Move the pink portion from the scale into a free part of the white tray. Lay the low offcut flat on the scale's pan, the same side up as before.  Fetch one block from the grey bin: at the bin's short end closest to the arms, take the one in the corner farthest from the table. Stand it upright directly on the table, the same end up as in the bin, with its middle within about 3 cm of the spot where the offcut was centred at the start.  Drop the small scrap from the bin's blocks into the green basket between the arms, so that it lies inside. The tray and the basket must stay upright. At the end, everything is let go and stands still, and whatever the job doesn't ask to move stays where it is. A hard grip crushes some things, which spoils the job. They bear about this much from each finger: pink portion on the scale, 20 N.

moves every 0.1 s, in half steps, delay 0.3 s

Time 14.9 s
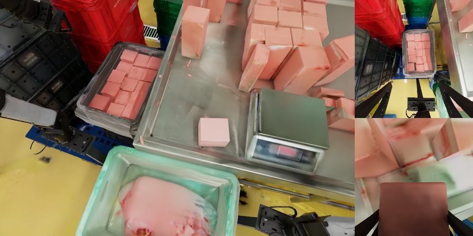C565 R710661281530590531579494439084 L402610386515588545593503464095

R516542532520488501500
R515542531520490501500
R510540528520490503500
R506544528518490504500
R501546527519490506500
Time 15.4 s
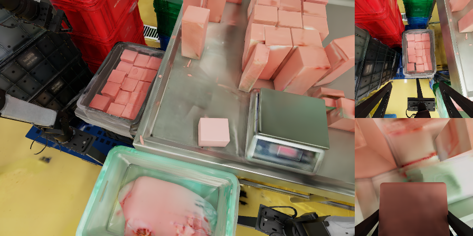C565 R712665281530590532581494441084 L402610386515588545593503464095

R500546528517490506500
R500548528517490506500
R500548528519490506500
R500544528519490506500
R500538528517490506500
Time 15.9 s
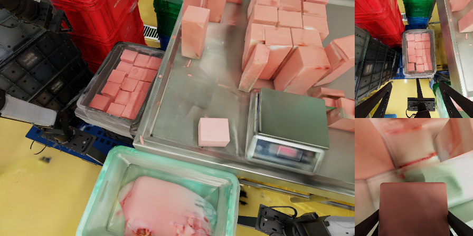C565 R713667281530590532581494441084 L402610386515588545593503464095

R500532528517492506500
R499530526519492506500
R499528526519492506500
R499528526519492506500
R496526525517492506500
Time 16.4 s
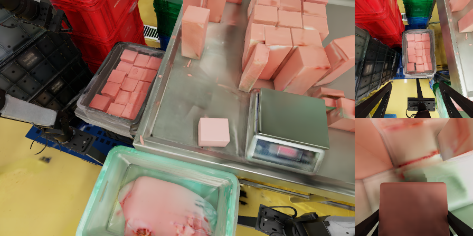C565 R713670282530590532581494441084 L402610386515588545593503464095

R495518521513492506500
R494504517511494502500
R493502515507494502500
R493500511505496502500
R494500507
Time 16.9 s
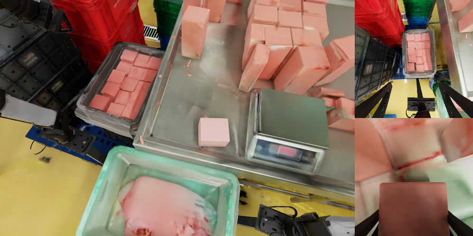C565 R714673283528588538582498442084 L402610386515588545593503464095

R495500504
R496500501
hold
hold
R497500499498500501514
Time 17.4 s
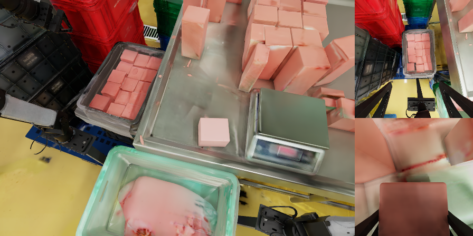C565 R714673285527587541583501444084 L402610386515588545593503464095

R497500499498500501512
R499500496498502501507
R500502494
R496488489
R492474484
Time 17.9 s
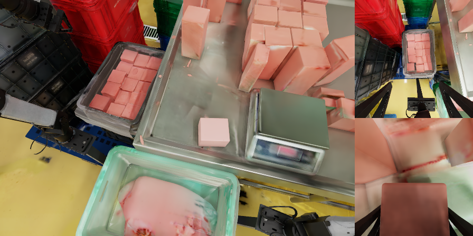C565 R714673285527587542583501444094 L402610386515588545593503464095

R483442472
R478410463
R474382458
R470372458498500494500
R448394474497496499500
R428422488497492503500
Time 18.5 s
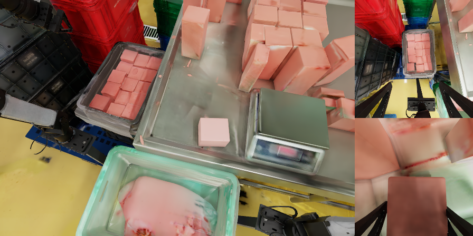C565 R711668283525588541583502444094 L402610386515588545593503464095

R410452503498490505500
R400470513496488506500
R394482524496486506500
R398482531497486503500
R401482528496486501500
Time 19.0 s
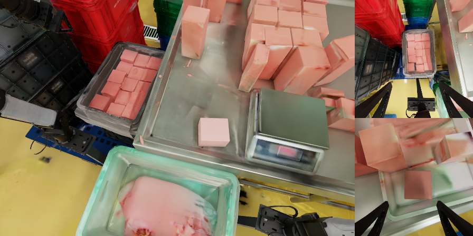C565 R703650279528586542584499446094 L402610386515588545593503464095

R406480524496488501500
R410480522496490501500
R408484521496490501500
R406488517494492502500
R406488516494492502500
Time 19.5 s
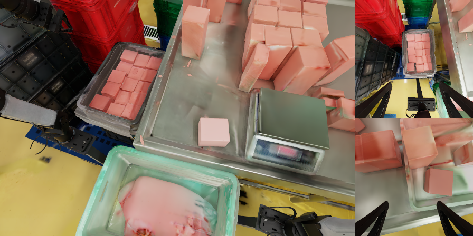C565 R685645286523586544589499455094 L402610386515588545593503464095

R407488513492492503500
R408492510492492503500
R407496508491490503500
R407498507490490502500
R408500506490488502500
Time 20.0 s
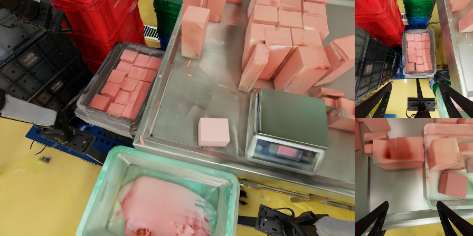C565 R668640293520586548594497465094 L402610386515588545593503464095

R408500504490486502500
R410502503490484502500
R409504501490484502500
R408508500489482500500
R409508497489480500500
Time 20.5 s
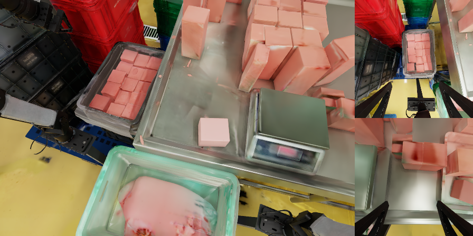C565 R649637298514586549598496479094 L402610386515588545593503464095

R411508496489478498500
R413510496489478498500
R413512496489476498500
R413514496490474495500
R415514495490472495500
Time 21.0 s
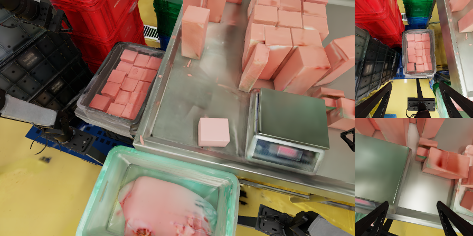C565 R631635302506586551600494498094 L402610386515588545593503464095

R416514492490472495500
R419514494492472495500
R419514494491470493500
R419514494491470493500
R421514495493470492500
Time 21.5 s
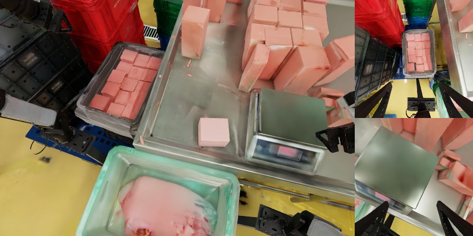C565 R611634305496586550597492523094 L402610386515588545593503464095

R424514496495470491500
R425512498494472489500
R425512500496472489500
R427510503497472491500
R429508511498472490500
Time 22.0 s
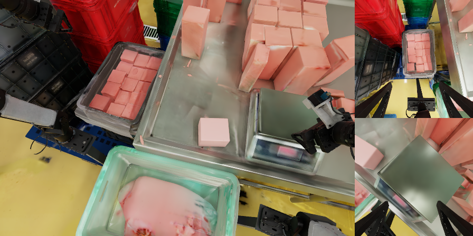C565 R592635307485587547587489548094 L402610386515588545593503464095

R429506515500472489500
R427500521503470490500
R427498522505470492500
R428502524507470491500
R426508525507466491500
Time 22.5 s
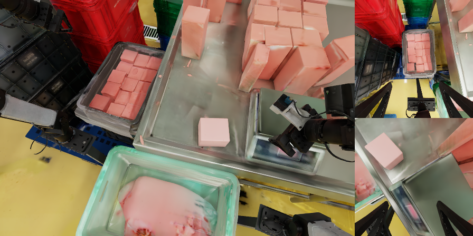C565 R573637307476589540571488569094 L402610386515588545593503464095

R426514525509464490500
R426516529509462490500
R427526529510462492500
R432528529510462492500
R451524524509472495500
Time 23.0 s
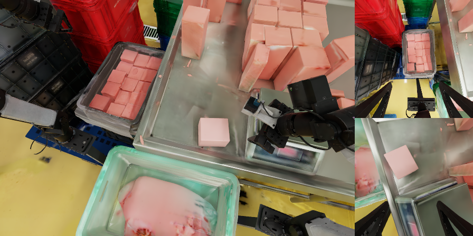C565 R556639310469589534551486585094 L402610386515588545593503464095

R461522521509476497500
R466520519510478498500
R468524516508480499500
R471530513504480499500
R477530508501484497500
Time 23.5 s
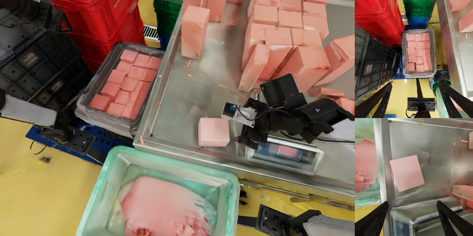C565 R545644313465589530533482593094 L402610386515588545593503464095

R482530502501488497500
R483526500499488498500
R485528499499490496500
R487532499497490497500
R487532499499490496500
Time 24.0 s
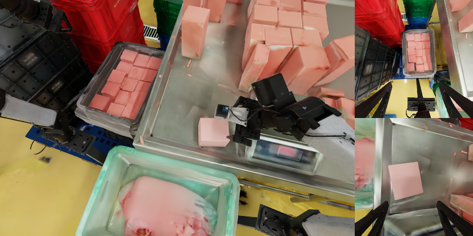C565 R540646316462588530524478595094 L402610386515588545593503464095

R489526498499492496500
R492524495497494497500
R495522493497496497500
R497520492497498497500
R499520492497498497500
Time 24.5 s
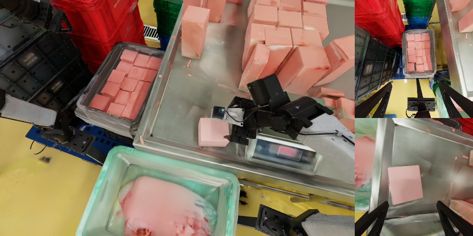C565 R538648317461587529519477595094 L402610386515588545593503464095

R499522492494498496500
R502518493494498496500
R500512496
R502506495
R503502497
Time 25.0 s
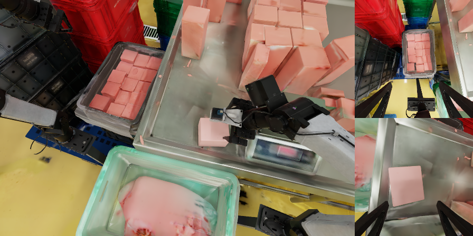C565 R537650317461588528518477596094 L402610386515588545593503464095

R503502497
R503502497
hold
hold
hold
hold
